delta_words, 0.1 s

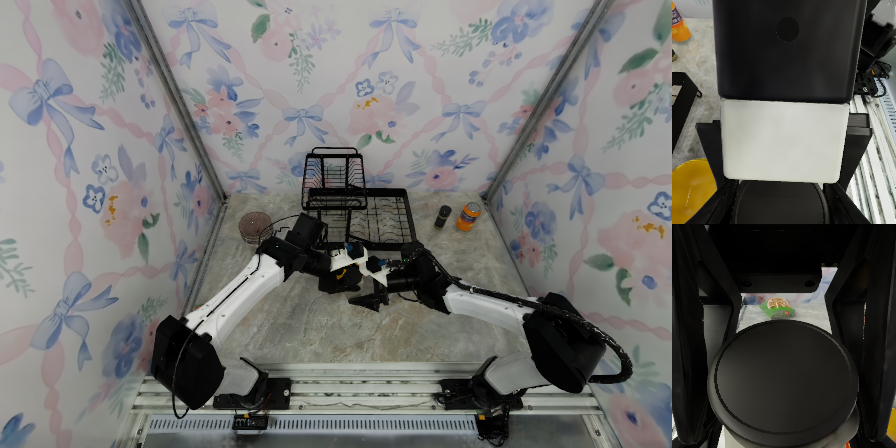R 47 694 345, -96 28 1, 1 2 100, 83. L 48 646 347, 81 58 -1, 0 -1 -100, 53. Camera 882, 0 78 63, 100 0 0

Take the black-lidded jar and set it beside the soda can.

R left 3 down 3 away 1 tipaway 0 open 1 L right 0 close 41
